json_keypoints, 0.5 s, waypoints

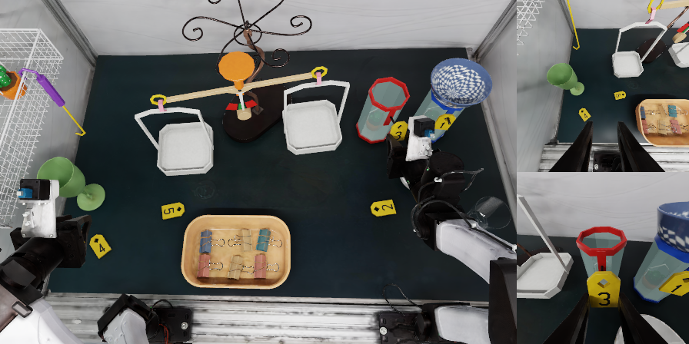R 404 -265 134, 94 15 -31, 15 -99 -1, 35. L 167 366 279, 71 -1 -71, -1 -100 0, 30. Camera 9 0 876, 39 7 -92, 2 -100 -7
{"right": {"points": [291.2, -283.2, 170.6, 399.9, -238.3, 134.2, 408.2, -292.6, 133.5]}, "left": {"points": [81.9, 367.1, 363.9, 166.5, 341.3, 279.0, 167.1, 391.1, 279.1]}}

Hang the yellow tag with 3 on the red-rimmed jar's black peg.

{"right": {"points": [294.5, -281.0, 165.6, 403.4, -239.6, 128.3, 410.6, -287.1, 127.6]}, "left": {"points": [82.0, 367.1, 364.1, 166.6, 341.1, 279.2, 167.1, 391.3, 279.3]}}
